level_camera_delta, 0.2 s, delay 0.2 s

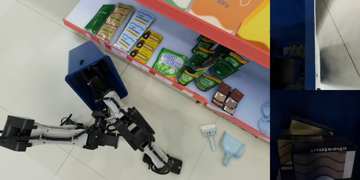R -229 789 319, -38 47 80, 89 -4 45, 79. L -144 746 109, 14 28 95, 16 94 -30, 7. Camera 861, 0 97 23, 100 0 0

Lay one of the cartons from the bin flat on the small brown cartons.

R500500500500500500460 L500500500500500500493
